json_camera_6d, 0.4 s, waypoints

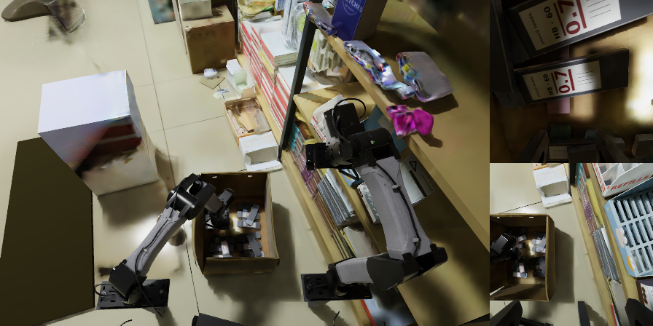R 224 -12 810, -3 8 100, 100 -3 3, 92. L -115 297 1323, 3 55 84, 100 -9 2, 42. Camera 837, 1 -55 -84
{"right": {"position": [0.224, -0.012, 0.810], "rotation": [-0.030, -0.996, 0.081, 0.999, -0.027, 0.033], "gripper": 0.092}, "left": {"position": [-0.115, 0.297, 1.323], "rotation": [-0.086, -0.833, 0.546, 0.996, -0.086, 0.024], "gripper": 0.042}}

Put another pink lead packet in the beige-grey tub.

{"right": {"position": [0.225, -0.012, 0.810], "rotation": [-0.030, -0.996, 0.080, 0.999, -0.027, 0.032], "gripper": 0.092}, "left": {"position": [-0.114, 0.285, 1.331], "rotation": [-0.076, -0.864, 0.498, 0.997, -0.075, 0.023], "gripper": 0.043}}
